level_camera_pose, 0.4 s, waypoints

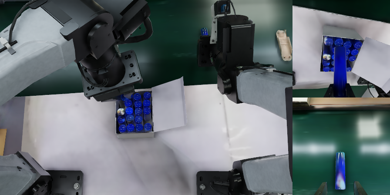R 156 645 378, -6 66 75, 100 0 7, 37. L -54 535 194, 19 98 -10, 96 -16 25, 17. Camera 685, -2 94 33, 100 2 0
R539661345494566575600500507037 L487634298519598490596484525017

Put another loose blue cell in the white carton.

R539661344494566575600501507038 L496636290534589468593473525001
